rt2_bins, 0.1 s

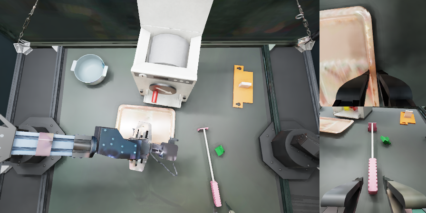R -192 -192 50, 85 13 -51, 15 -99 0, 33. L 6 72 23, 6 0 -100, -98 17 -6, 10. Camera -5 0 703, 22 2 -98, 1 -100 -1

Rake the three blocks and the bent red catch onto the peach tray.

0 128 128 128 128 128 128 95 127 124 128 128 128 130 255
